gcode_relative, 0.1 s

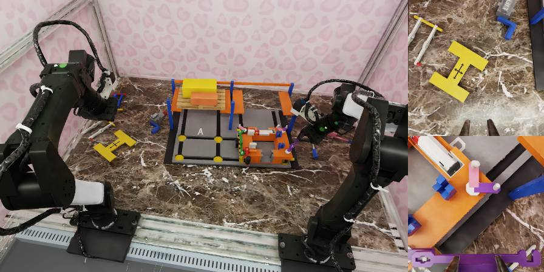R 366 -291 94, 32 37 -87, 79 -61 3, 31. L 240 342 208, 42 0 -91, -1 -100 0, 16. Camera -278 -32 746, 67 10 -74, 15 -99 0

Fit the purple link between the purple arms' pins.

T1 G91 G1 X0.0 Y-0.1 Z-1.3 A0.0 B0.0 C0.0 S0.0
T2 G91 G1 X0.0 Y0.0 Z0.0 A0.0 B0.0 C0.0 S15.6
